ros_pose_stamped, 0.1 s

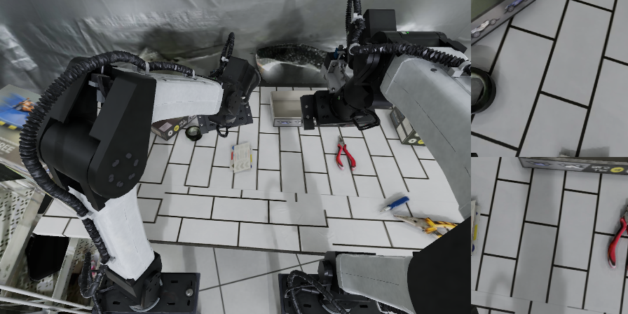R 309 -190 210, 48 5 -88, 9 -100 -1, 93. L 426 45 106, 62 11 -78, 24 -97 5, 94. Camera -83 -4 580, 62 2 -79, 1 -100 -2
right_pose: {position: {x: 0.3086, y: -0.1900, z: 0.2103}, orientation: {x: -0.968, y: -0.043, z: -0.248, w: 0.016}}
right_gripper: {position: 0.0933}
left_pose: {position: {x: 0.4260, y: 0.0455, z: 0.1058}, orientation: {x: -0.934, y: -0.122, z: -0.335, w: 0.016}}
left_gripper: {position: 0.0935}

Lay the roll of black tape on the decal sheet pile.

right_pose: {position: {x: 0.3088, y: -0.1899, z: 0.2103}, orientation: {x: -0.968, y: -0.042, z: -0.248, w: 0.017}}
right_gripper: {position: 0.0939}
left_pose: {position: {x: 0.4355, y: 0.1202, z: 0.0955}, orientation: {x: -0.934, y: -0.288, z: -0.204, w: 0.053}}
left_gripper: {position: 0.0937}
